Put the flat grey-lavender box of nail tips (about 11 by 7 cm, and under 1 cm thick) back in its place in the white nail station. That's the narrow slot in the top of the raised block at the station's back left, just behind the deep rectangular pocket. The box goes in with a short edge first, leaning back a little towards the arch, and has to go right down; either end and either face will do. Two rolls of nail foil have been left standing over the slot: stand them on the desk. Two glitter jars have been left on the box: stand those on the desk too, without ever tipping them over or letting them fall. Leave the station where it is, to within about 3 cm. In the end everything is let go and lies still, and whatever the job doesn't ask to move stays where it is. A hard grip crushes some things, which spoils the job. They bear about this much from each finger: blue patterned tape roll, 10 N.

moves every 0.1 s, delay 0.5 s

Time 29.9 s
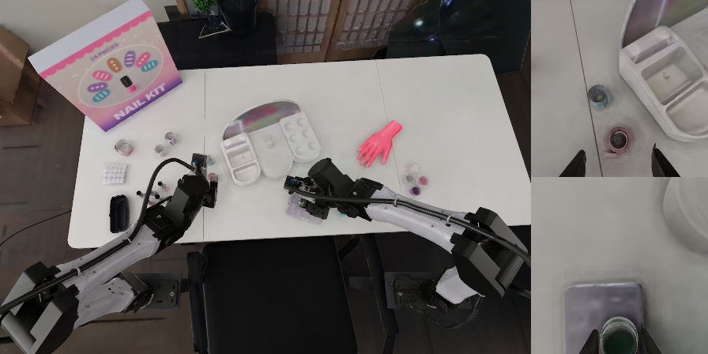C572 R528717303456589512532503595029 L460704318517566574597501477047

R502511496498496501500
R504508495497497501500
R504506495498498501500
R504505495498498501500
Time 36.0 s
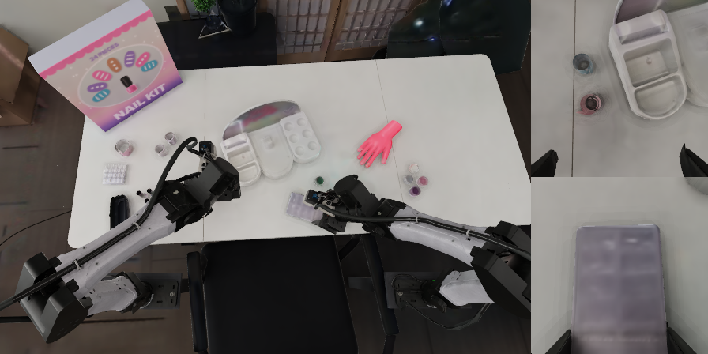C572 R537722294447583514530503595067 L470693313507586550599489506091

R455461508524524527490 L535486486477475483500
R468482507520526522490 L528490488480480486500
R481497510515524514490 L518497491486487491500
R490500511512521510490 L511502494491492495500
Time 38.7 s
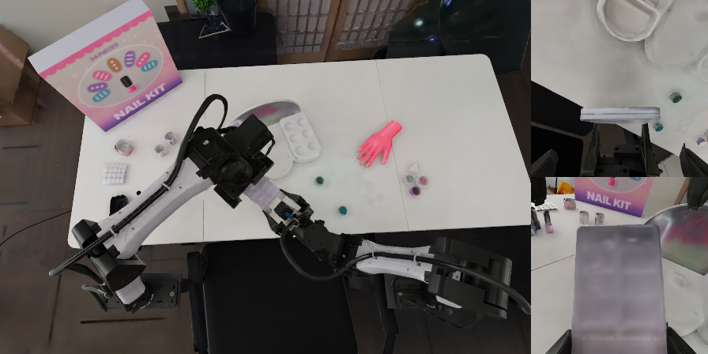C572 R503699297432531567564480574067 L492678306523597505567480571091

L504525501
L503529500
L503527499
L502525499
L502517498
L501512497
L501507497
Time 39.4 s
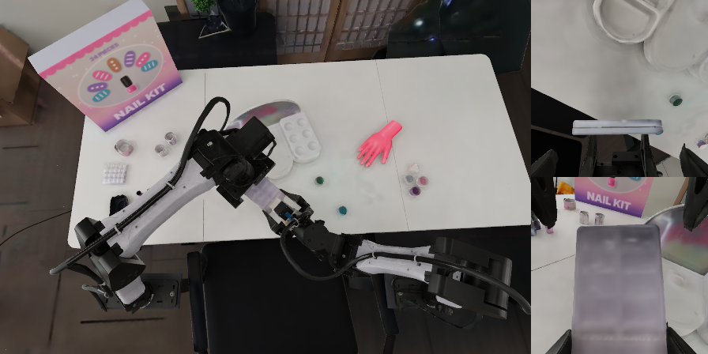C572 R503699297432531567564480574067 L493682307524597506567479571091

L501506497
L501506497
L501506497
L501505497
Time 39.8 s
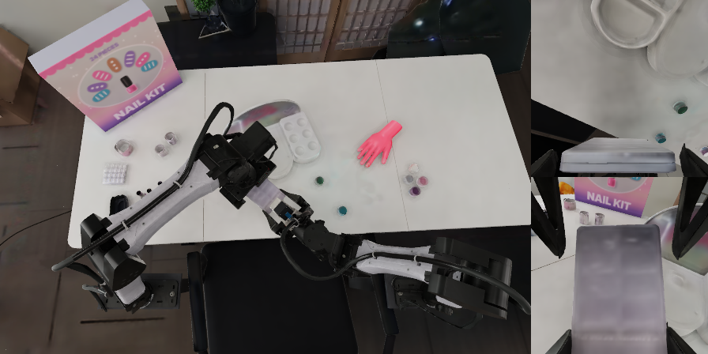C572 R503699297432531567564480574067 L493687308523597505567480571091

L500503498
hold
hold
hold
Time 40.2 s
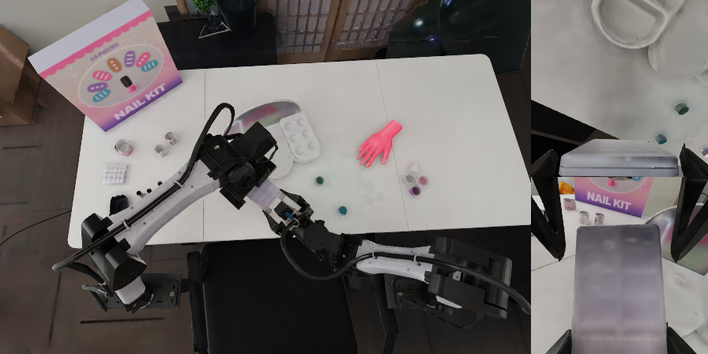C572 R503699297432531567564480574067 L493688308523597505567480571091

hold
hold
hold
hold
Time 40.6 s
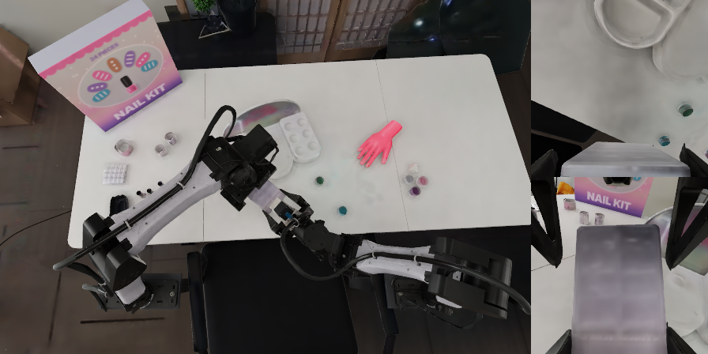C572 R503699297432531567564480574067 L493689307523597504567481572091

hold
hold
L500498500
L500498500
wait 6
L500498500501500500465
L500498500501500500465
L500498500500500500482
L499499499500500500491
L500499500500500500491
L499499500500500500491
hold
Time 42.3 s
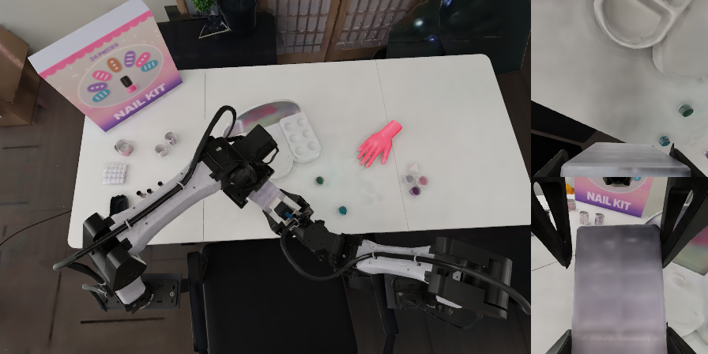C572 R503699297432531567564480574067 L494689307523597505567481571070

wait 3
R501500500500500500526
R501500500500500500526
R507497494500500499516
R514496487
R528492476495502493500 L493494508501501501490
R538493465491503487500 L485489516502501502490
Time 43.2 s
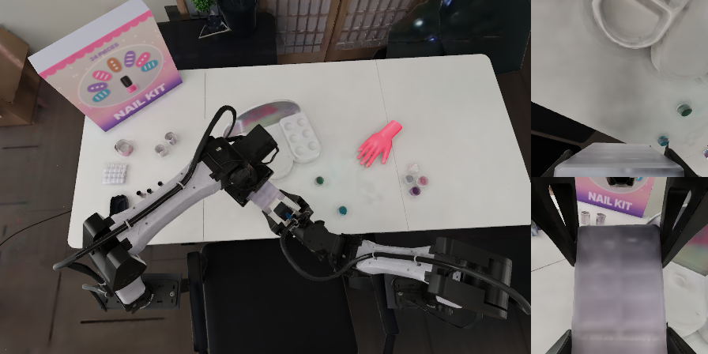C572 R503699297432531567564480574071 L494689307523597505567481571066

R537486466487505486500 L479486534510507509490
R532481473485507487500 L474487551517512515490
R519484483487508491500 L472495560523517524490
R507481488490507497500 L469506563525519531490
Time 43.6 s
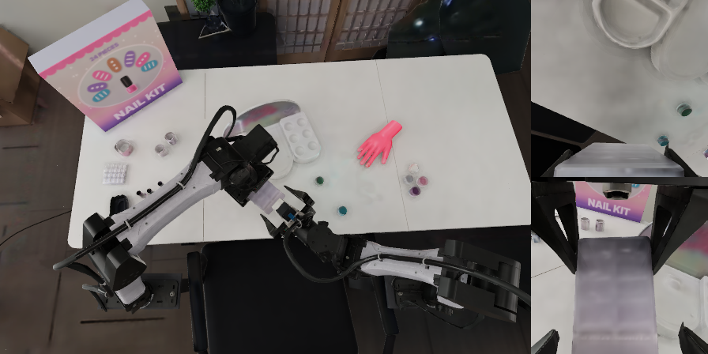C572 R505696295432531567564480574091 L494689307523597504567481571066

R501489493494505500500 L466509564525520535490
R499496497497503501500 L464506566526520536490
R499499498 L468506567524517531490
R499501499 L469510562519514528490
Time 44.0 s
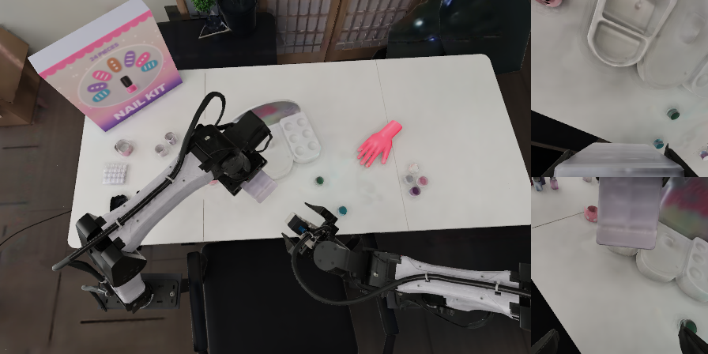C572 R518693283444556562561477576091 L489682315518597514572477565066

L474519549510509523490
L478527537503505518490
L486525524499503512490
L492517516500502508490
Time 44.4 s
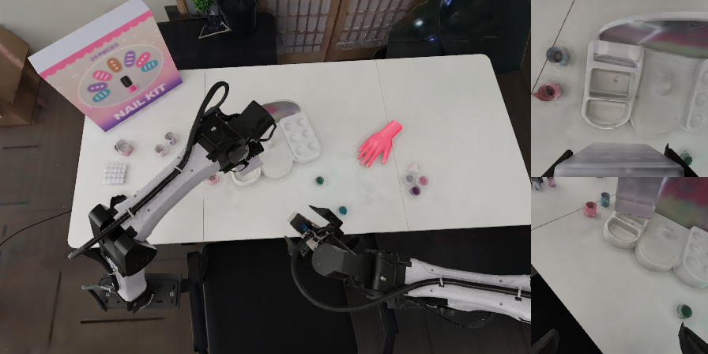C572 R519689281448560560564481574091 L483682332499592539588482545066

R500502499 L495510512501501505490
R500503500 L496508511501500504490
R500503500 L496509510501499504490
R500503500 L496509510501499504490
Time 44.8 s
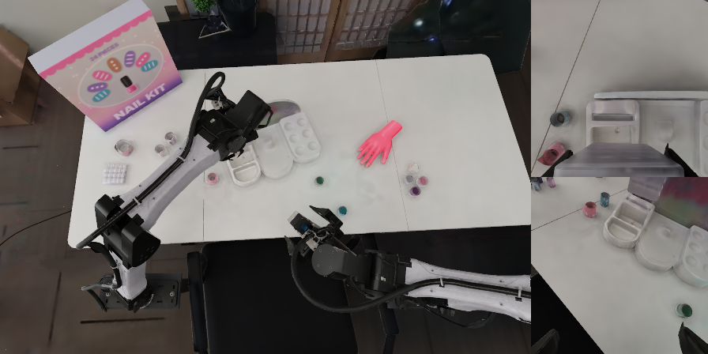C572 R519689281448560561564481574091 L478684345489585551593492535066

R500503500 L497508509501499503490
R500503500 L497505506
R500503500 L499500504
R500502500 L500498502
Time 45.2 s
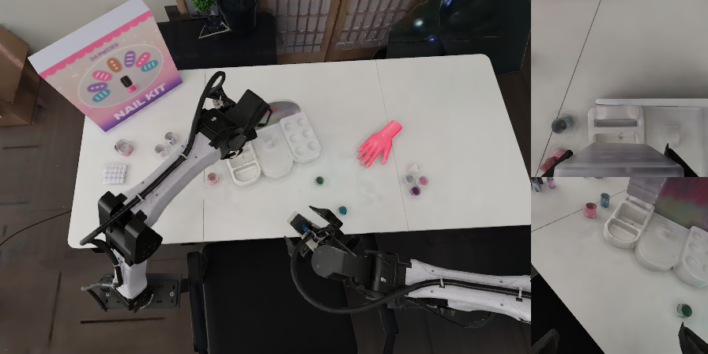C572 R519688280448560561565481574091 L477685346488585551594494533066

R500502500
hold
hold
hold
